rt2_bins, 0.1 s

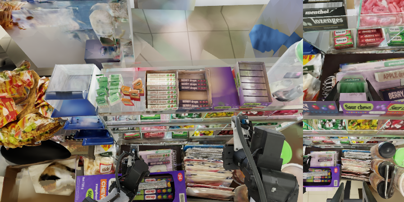R 277 -257 460, 50 0 -87, 0 -100 0, 27. L 311 61 135, 71 -6 -71, -7 -100 1, 37. Camera 140 -11 1132, 41 -1 -91, -3 -100 -1

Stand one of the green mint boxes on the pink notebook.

0 128 128 128 128 128 128 181 128 128 128 128 128 128 163
